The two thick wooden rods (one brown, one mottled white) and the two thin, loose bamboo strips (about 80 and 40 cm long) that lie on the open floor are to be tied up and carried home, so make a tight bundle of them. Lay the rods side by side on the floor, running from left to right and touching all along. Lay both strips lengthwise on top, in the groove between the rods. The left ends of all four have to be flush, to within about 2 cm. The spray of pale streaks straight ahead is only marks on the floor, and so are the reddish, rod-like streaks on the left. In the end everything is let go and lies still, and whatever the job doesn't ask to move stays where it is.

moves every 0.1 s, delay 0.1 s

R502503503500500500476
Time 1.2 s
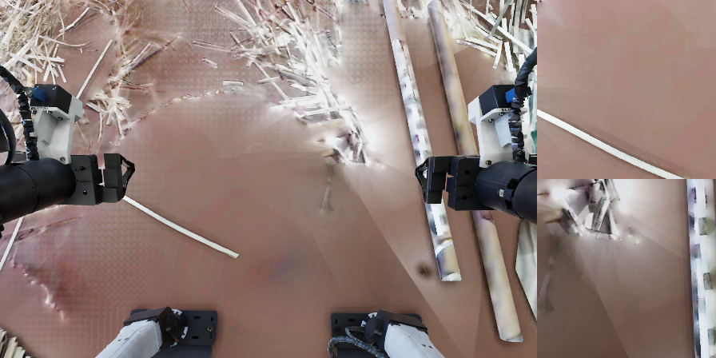C573 R569603287500588547600500501093 L432600287501588548600500497093

R503507507500500500476
R508516515499500500487
R512523523
R515528530499499500500
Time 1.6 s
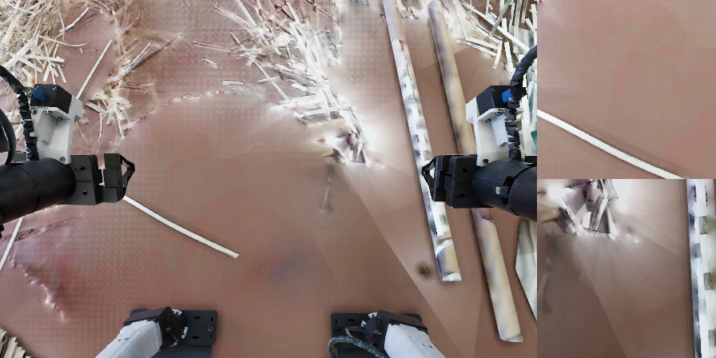C573 R570606288500589546600500501070 L432600287501588548600500497093

R515528534
R514527536501497500500
R514526537502497500500
R514526537502497500500
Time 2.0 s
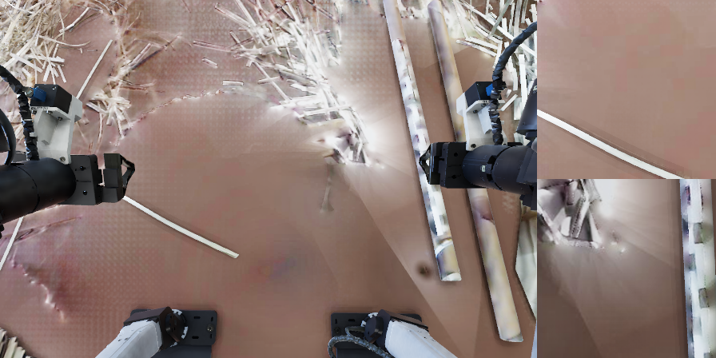C573 R575616297500591542600500500070 L432600287501588548600500497093

R514527536502497500500
R514528536502497500500
R514528535502497501500
R514528535502497501500
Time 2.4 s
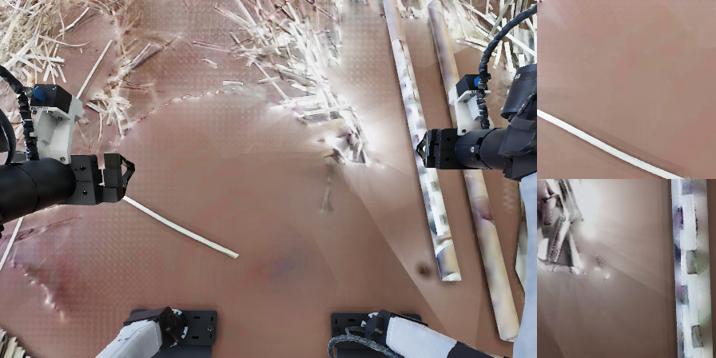C573 R580626306500591540600500501070 L432600287501588548600500497093

R514528535501497501500
R514528535501497500500
R514527536502497500500
R515523538503498500500
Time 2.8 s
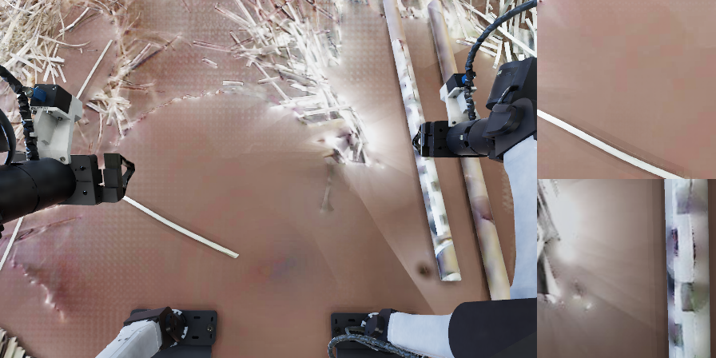C573 R584638315499593537600501501070 L432600287501588548600500497093

R516519539504498500500
R517519540504498500500
R516521538503497500500
R515522536502497500500
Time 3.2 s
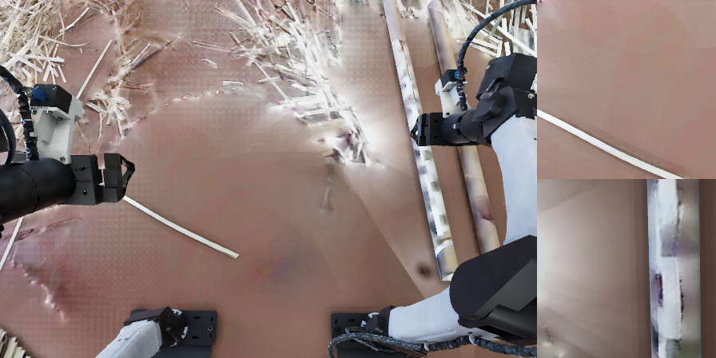C573 R589648325499593536600501501070 L432600287501588548600500497093

R513520533502497500500
R511514527502498500500
R509511522502498501500
R508508519502498501500
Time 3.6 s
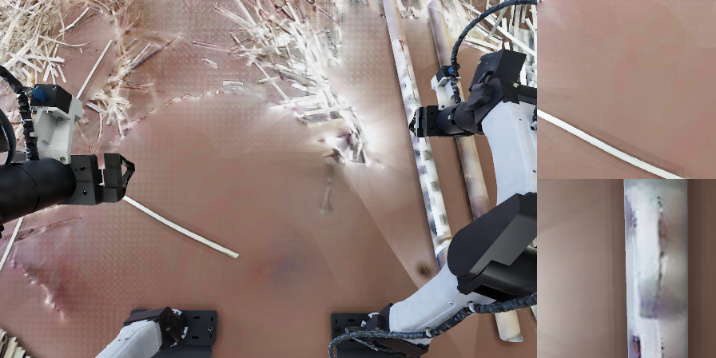C573 R593656333499594535600500502070 L432600287501588548600500497093

R507507517502498501500
R505507515
R504506513
R503504512
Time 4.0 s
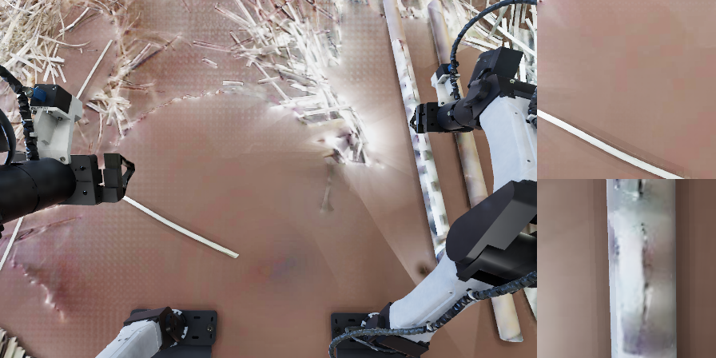C573 R595659337499594535600500503070 L432600287501588548600500497093

R503504511
R504504511
R504505511
R503504510
